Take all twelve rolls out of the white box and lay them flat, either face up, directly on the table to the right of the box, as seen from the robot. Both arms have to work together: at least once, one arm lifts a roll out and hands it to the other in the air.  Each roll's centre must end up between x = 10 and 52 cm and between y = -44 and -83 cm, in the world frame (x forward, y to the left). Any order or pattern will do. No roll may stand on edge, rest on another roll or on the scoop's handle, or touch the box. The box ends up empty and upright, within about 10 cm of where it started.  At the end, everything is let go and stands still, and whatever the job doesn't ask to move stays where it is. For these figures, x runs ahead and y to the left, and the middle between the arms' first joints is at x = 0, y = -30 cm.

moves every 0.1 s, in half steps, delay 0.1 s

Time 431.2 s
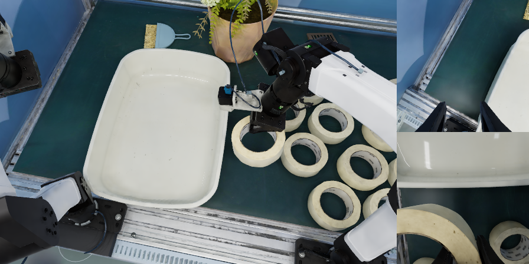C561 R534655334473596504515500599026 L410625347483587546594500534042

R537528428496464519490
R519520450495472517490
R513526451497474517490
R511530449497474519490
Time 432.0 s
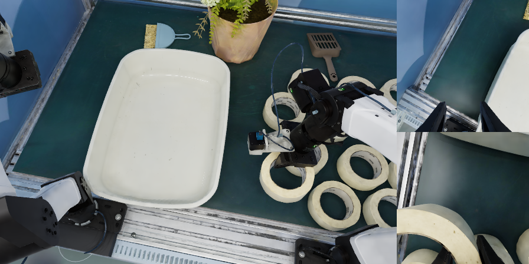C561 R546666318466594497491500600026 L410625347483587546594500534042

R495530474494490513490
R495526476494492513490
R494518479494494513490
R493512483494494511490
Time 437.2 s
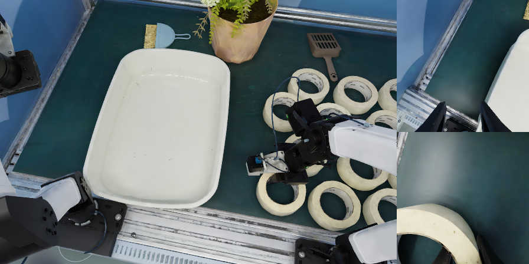C561 R547686315462592496486498599026 L410625347483587546594500534042

R493520485491500504490
R500500500500500500490
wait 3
R500500500500500500517
R500500500500500500517
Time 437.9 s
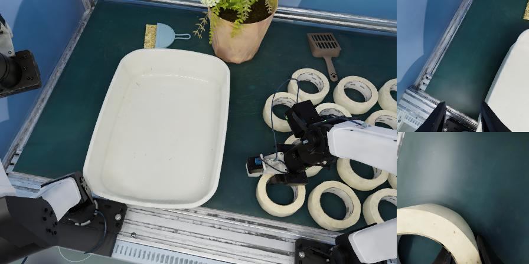C561 R547686315462592496486499599026 L410625347483587546594500534042

R500500500500500500514
R501500496
R501502494
R501502494
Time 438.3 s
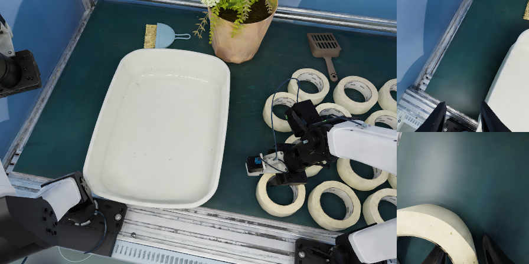C561 R546686315462592497486497599041 L410625347483587546594500534042

R501496494
R501492494
R501474496
R500456500
R500432500
R499418496
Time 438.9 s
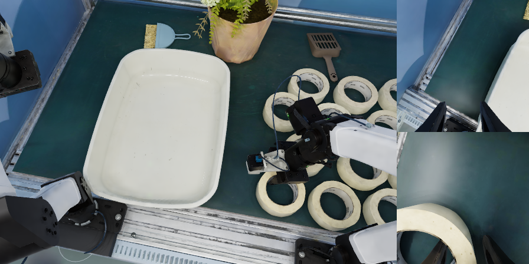C561 R546681317461592499486495599041 L410625347483587546594500534042

R501404485492500500500
R502398479488500500500
R502398469484500499500
R505400462482500499500
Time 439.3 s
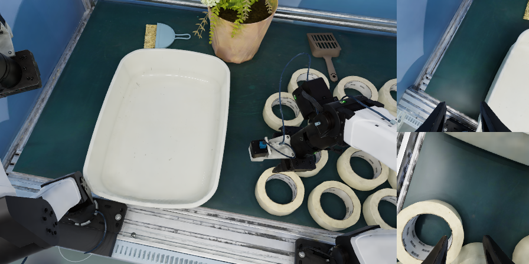C561 R545665319461592501486492599041 L410625347483587546594500534042

R504422458480500500500
R502442459480500500500
R501470463482500501500
R501484471484500501500
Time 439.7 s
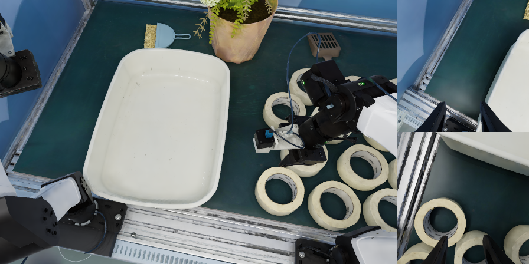C561 R546655316461592497486497599041 L410625347483587546594500534042

R498488478488500502500
R495488487493500503500
R494488491494500503500
R495488493495500505500
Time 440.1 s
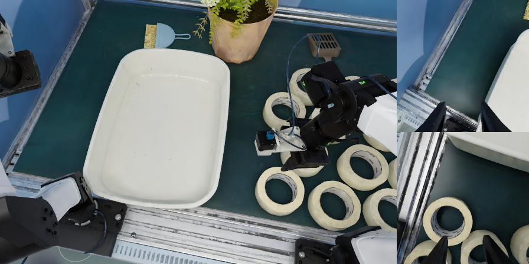C561 R547655314462592495486500599041 L410625347483587546594500534042

R495488493497500505500
R495488493
R495488493
R495488493
R495490493
R495490495
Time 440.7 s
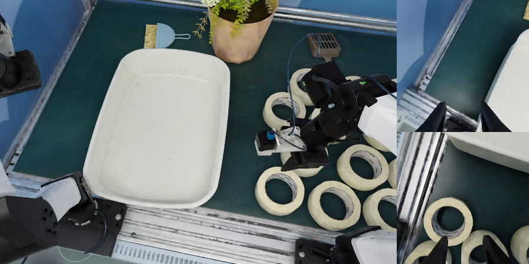C561 R546655314462592494486500599041 L410625347483587546594500534042

R495490495
R495490497
R495490497
R495490497
R495490497
R495492497
R497494496
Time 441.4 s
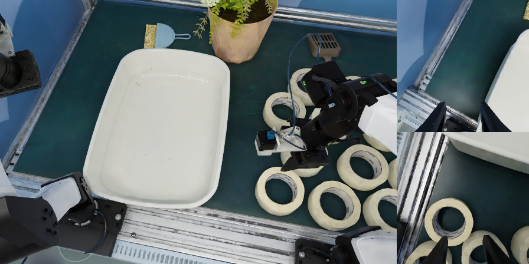C561 R546654314461592494486500599041 L410625347483587546594500534042

R497494496
R497496496
R497496496
R497496496
R497496496
R497496496
R497496496
R497496496
R497496496
R498496498
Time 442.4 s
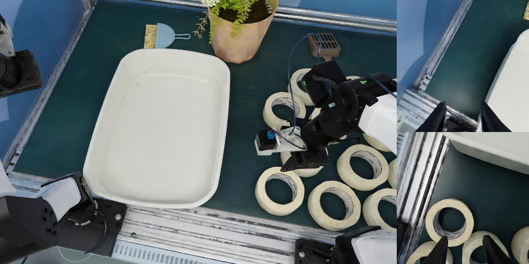C561 R546654313461592493486501599041 L410625347483587546594500534042

hold
hold
hold
hold
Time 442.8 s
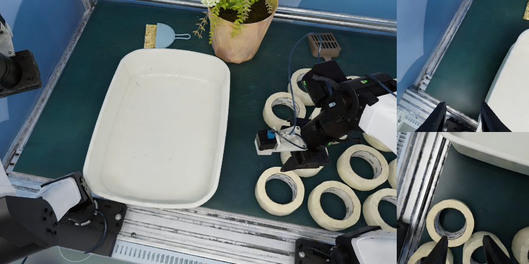C561 R546654313460592493486501599041 L410625347483587546594500534042

hold
hold
hold
hold
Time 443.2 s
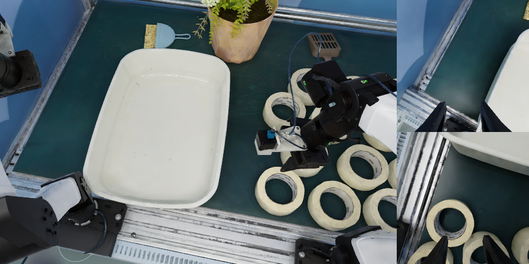C561 R546654313460592493486501599041 L410625347483587546594500534042

done
